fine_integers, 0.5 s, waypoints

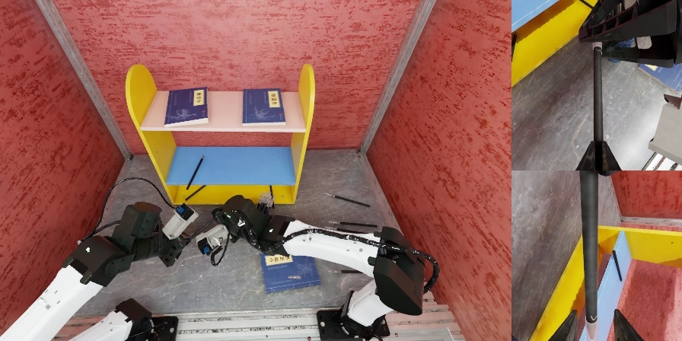R 260 83 216, 58 63 -52, 36 37 86, 31. L 184 161 221, 47 -47 -75, -71 -70 0, 7. Camera -125 -22 855, 66 -2 -75, -3 -100 0
26015,8329,21613,9163,22938,13090,3148,18437,16147,22093,25018,-10418,9437,722

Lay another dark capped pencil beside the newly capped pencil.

25302,6181,22753,10296,22499,13255,3156,16960,17542,21837,25281,-10061,9456,0
